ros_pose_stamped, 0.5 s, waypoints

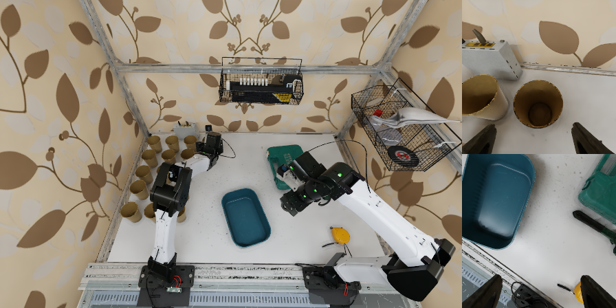R 205 -147 226, 23 17 -96, 61 -79 0, 82. L 577 187 107, 85 18 -50, 18 -98 -6, 83. Camera -118 63 883, 63 1 -78, 1 -100 0
right_pose: {position: {x: 0.2050, y: -0.1473, z: 0.2263}, orientation: {x: -0.937, y: -0.318, z: -0.139, w: 0.045}}
right_gripper: {position: 0.0819}
left_pose: {position: {x: 0.5772, y: 0.1868, z: 0.1067}, orientation: {x: -0.863, y: -0.062, z: -0.497, w: 0.069}}
left_gripper: {position: 0.0830}

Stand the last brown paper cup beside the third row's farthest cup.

right_gripper: {position: 0.0829}
left_pose: {position: {x: 0.5397, y: 0.2296, z: 0.1647}, orientation: {x: -0.866, y: -0.077, z: -0.492, w: 0.046}}
left_gripper: {position: 0.0834}
